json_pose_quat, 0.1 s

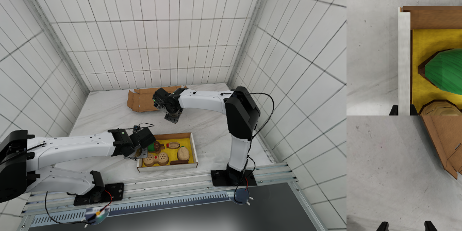R 334 -67 107, 51 -13 -85, 71 -50 50, 35. L 158 133 54, 40 0 -92, -3 -100 -1, 9. Camera -164 -1 675, 66 -7 -75, -11 -99 0
{"right": {"position": [0.334, -0.067, 0.107], "rotation": [0.185, 0.842, 0.466, 0.198], "gripper": 0.035}, "left": {"position": [0.158, 0.133, 0.054], "rotation": [0.002, -0.979, 0.017, -0.202], "gripper": 0.009}}

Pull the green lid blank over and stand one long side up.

{"right": {"position": [0.396, -0.054, 0.091], "rotation": [0.239, 0.731, 0.593, 0.238]}, "left": {"gripper": 0.000}}
